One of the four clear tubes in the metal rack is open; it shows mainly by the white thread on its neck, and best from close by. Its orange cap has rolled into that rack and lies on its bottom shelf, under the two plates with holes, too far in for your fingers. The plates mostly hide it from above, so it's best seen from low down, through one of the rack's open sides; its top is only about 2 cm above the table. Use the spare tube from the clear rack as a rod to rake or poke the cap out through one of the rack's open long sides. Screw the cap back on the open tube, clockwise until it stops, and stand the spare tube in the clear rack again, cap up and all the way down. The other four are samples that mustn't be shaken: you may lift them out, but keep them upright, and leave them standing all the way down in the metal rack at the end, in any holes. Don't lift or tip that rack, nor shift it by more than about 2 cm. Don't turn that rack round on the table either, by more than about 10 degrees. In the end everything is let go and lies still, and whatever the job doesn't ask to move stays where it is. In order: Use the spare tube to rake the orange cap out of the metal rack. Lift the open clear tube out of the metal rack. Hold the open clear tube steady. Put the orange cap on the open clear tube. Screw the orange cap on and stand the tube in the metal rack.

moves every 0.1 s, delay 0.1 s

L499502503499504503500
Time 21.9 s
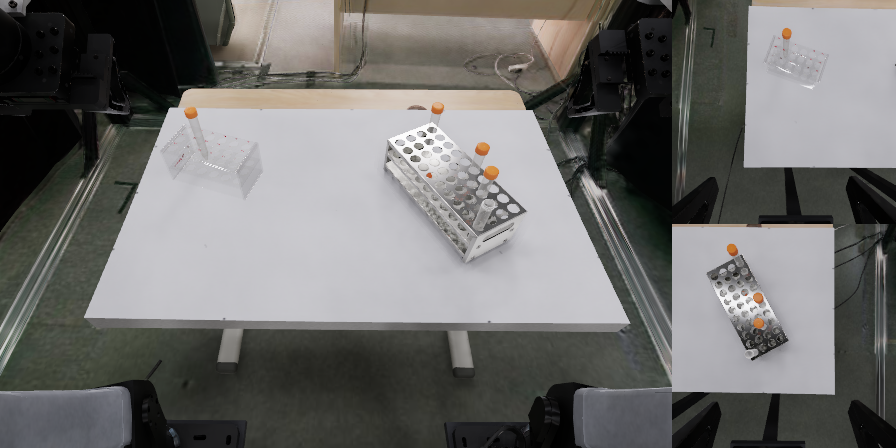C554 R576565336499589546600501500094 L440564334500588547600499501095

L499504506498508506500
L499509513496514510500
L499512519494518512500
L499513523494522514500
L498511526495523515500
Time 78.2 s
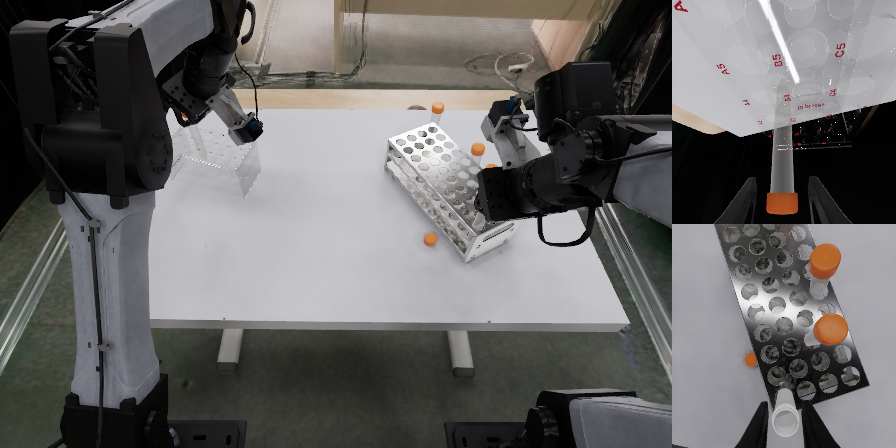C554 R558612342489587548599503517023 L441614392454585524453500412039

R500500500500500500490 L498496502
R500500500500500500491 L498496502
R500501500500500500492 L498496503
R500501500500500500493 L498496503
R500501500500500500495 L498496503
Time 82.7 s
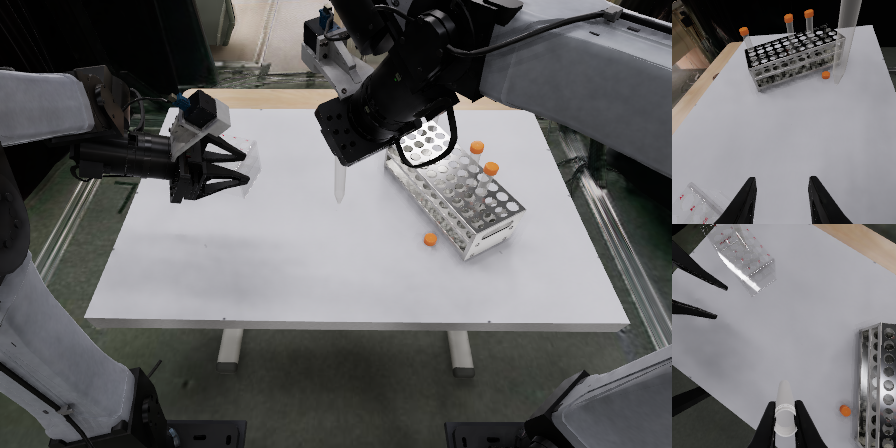C554 R504587344467584544581501558015 L473606353586543527522516404039

R465500501502494500500 L510481493505498475500
R464500501502493500500 L509475497508498473500
R471499502502495500500 L507478495507499478500
R475501501502496500500 L510475486508500478500
R481501500502497500500 L513470478509501477500
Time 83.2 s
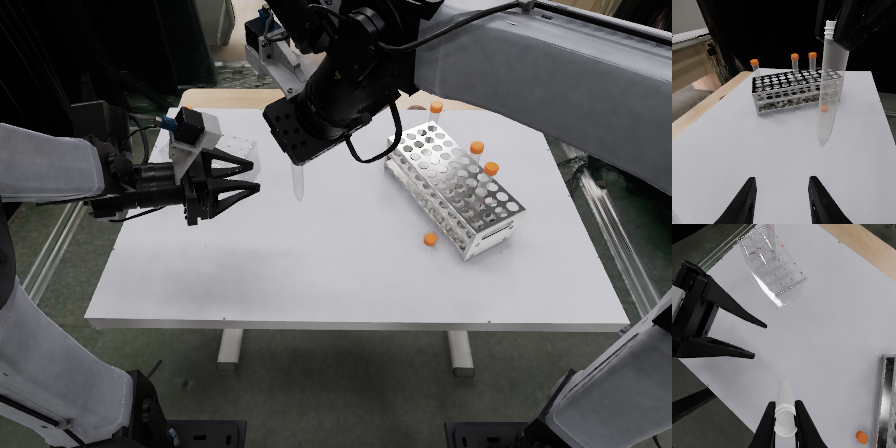C554 R490587345463583541575501566015 L476605350592521534533509406039

R485500501 L517485473503500477500
R489500501 L519493475499500479500
R494500501 L518497475497501481500
R496500501 L523502476497502485500
R496500501 L526500480499502489500
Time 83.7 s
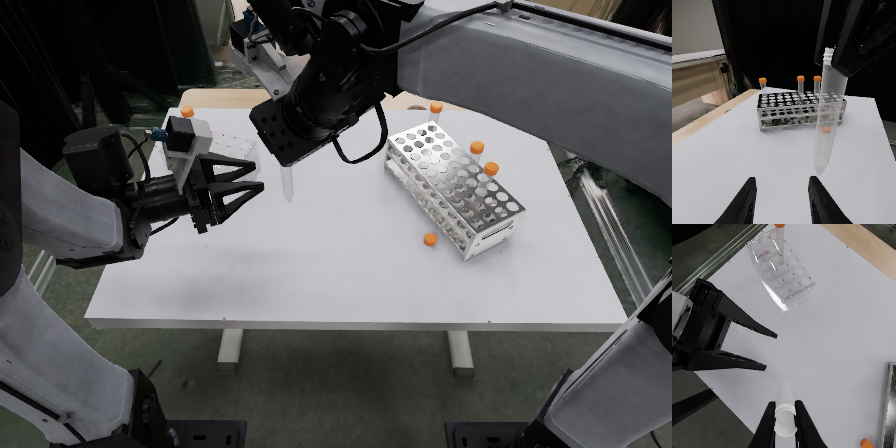C554 R487587344462583541574501567015 L478605348592507539539502408039

R496500501 L523495486502502493500
R496501501 L518491493505501496495
R497501501 L510489499506500499495
L509495500504500499500
L510499500
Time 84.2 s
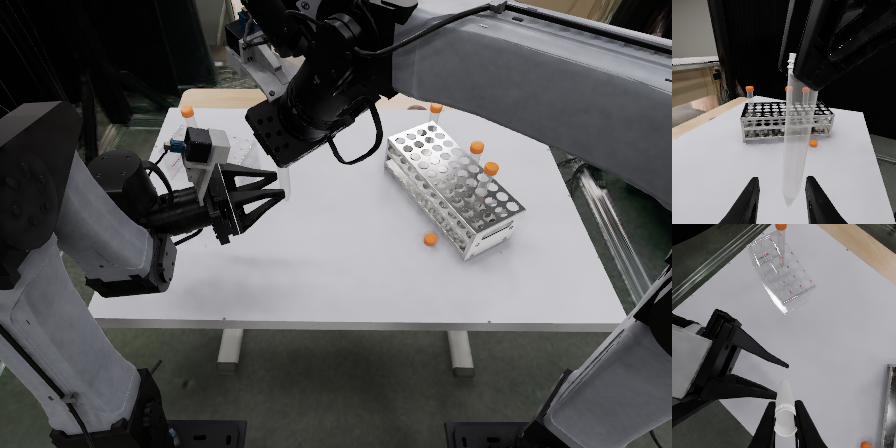C554 R486587345462583542574500567015 L485605345593501537537497407035

L508499499
L507500499
L508501499503502501500
L508501498503502501500
L505501498503502501500
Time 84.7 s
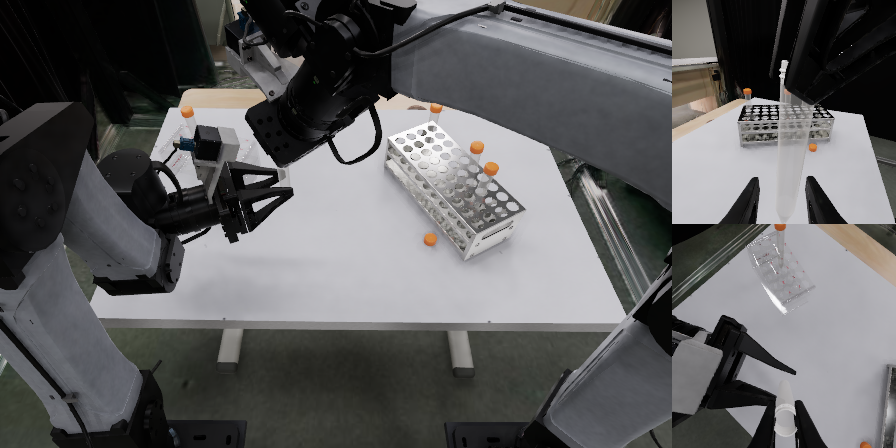C554 R486587345462583542574500567015 L488604345593500536536497407035

L502502498
L501502498
L501502498
L501502497
L501502498
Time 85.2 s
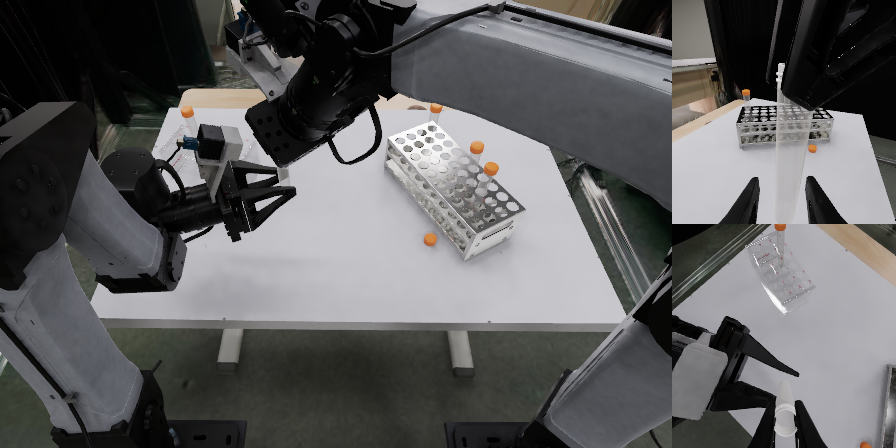C554 R486587345462583542574500567015 L489604346593500536536498407035

L501502498
L501501498
L501500498
L501500498
hold
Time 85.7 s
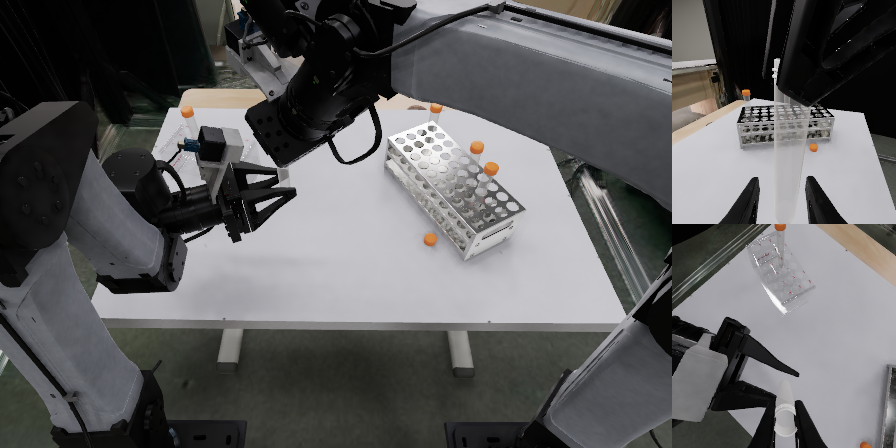C554 R486587345462583542574500567015 L489605346593500536536500407035

hold
L500501498
L500501498
L500501498
hold
hold
